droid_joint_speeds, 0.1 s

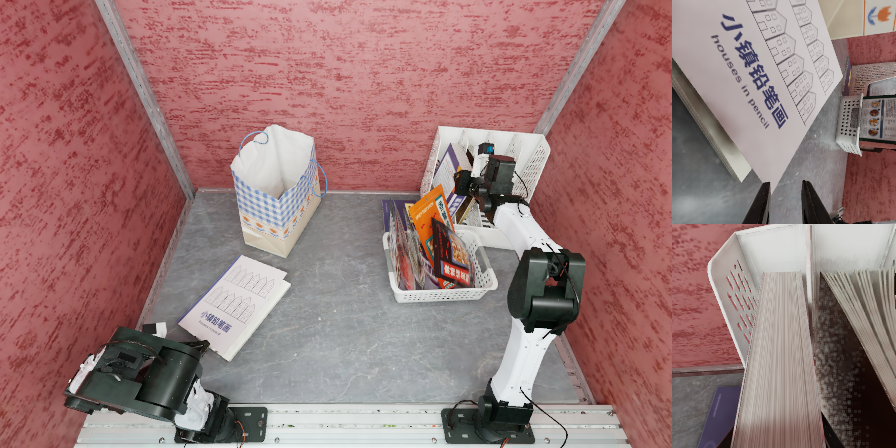R joints -5 117 98 -8 -10 6, 607 -326 225, 90 9 -43, 2 -99 -15, 36. L joints 79 82 34 -79 51 57, 143 363 88, 69 -53 -50, 27 -45 85, 21. Camera -132 62 885, 64 -1 -77, 0 -100 2

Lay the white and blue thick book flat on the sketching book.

[0.00, 0.00, -0.02, 0.02, 0.00, 0.00, 1.00, -0.45, -0.35, 0.09, -0.20, 0.33, 0.10, 0.78]
